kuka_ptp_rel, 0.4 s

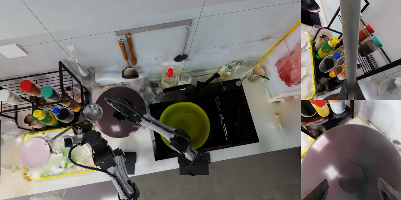R joints 58 117 107 -43 -1 0, 282 228 181, 32 53 -79, 85 -52 -1, 81. L joints 28 38 66 -45 -30 -51, 145 404 386, 50 83 -24, 72 -24 66, 11. Camera -4 11 1423, 26 2 -97, 0 -100 -2

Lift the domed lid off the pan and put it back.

R: PTP_REL {A1 0.09, A2 1.42, A3 -0.22, A4 1.39, A5 0.14, A6 -0.01}
R: GRIP(74.1)
L: PTP_REL {A1 7.71, A2 -1.01, A3 -0.33, A4 0.21, A5 7.72, A6 2.49}
L: GRIP(0.0)
